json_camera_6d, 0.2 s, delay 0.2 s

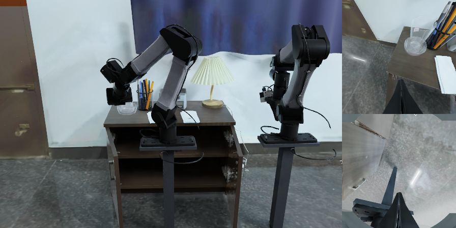R 451 16 1281, 0 94 35, 93 -13 35, 0. L -232 -49 1308, -26 33 91, 95 -7 30, 0. Camera 691, -1 -94 -35
{"right": {"position": [0.451, 0.016, 1.281], "rotation": [-0.378, -0.320, 0.868, 0.926, -0.133, 0.354], "gripper": 0.000}, "left": {"position": [-0.232, -0.049, 1.308], "rotation": [-0.166, -0.940, 0.297, 0.952, -0.074, 0.298], "gripper": 0.000}}

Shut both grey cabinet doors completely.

{"right": {"position": [0.407, 0.014, 1.264], "rotation": [-0.365, -0.279, 0.888, 0.931, -0.132, 0.341], "gripper": 0.000}, "left": {"position": [-0.240, -0.019, 1.277], "rotation": [-0.072, -0.932, 0.354, 0.991, -0.027, 0.130], "gripper": 0.000}}
